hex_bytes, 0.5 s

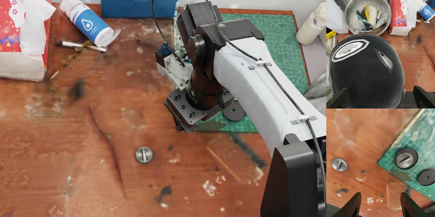R 136 714 334, 0 100 1, 80 -1 60, 58. L -295 498 257, -5 88 47, 100 2 7, 92. Camera 798, 10 89 43, 99 -11 0

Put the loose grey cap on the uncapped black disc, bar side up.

81754485680B7A08075F2800800800800800800000
